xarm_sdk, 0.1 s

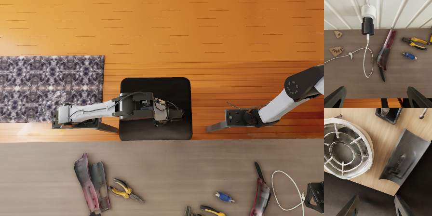R -28 -2 -273, 1 -3 -100, -30 95 -3, 53. L 276 442 305, 48 -1 -88, -2 -100 0, 92. Camera 111 -2 841, -19 0 -98, 1 100 0
right.set_servo_cartesian([-28.3, -2.5, -273.0, -178.4, 0.1, -162.3])
right.set_gripper_position(487)
left.set_servo_cartesian([275.9, 441.7, 304.6, -180.0, -28.6, -1.0])
left.set_gripper_position(850)

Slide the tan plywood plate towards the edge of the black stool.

right.set_servo_cartesian([-31.2, 3.3, -274.8, -180.0, 0.0, -162.6])
right.set_gripper_position(421)
